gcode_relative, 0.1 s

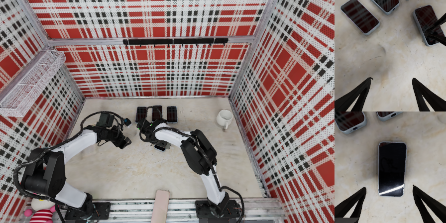R 341 -32 53, 34 -14 -93, -36 -93 1, 96. L 348 172 81, 36 -38 -85, -70 -72 2, 86. Camera -119 -69 881, 64 -1 -77, -1 -100 0

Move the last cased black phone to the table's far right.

T1 G91 G1 X0.1 Y0.3 Z-0.3 A-0.1 B0.2 C0.1 S96.4
T2 G91 G1 X-0.3 Y-0.5 Z-0.4 A0.3 B0.1 C-0.1 S87.1
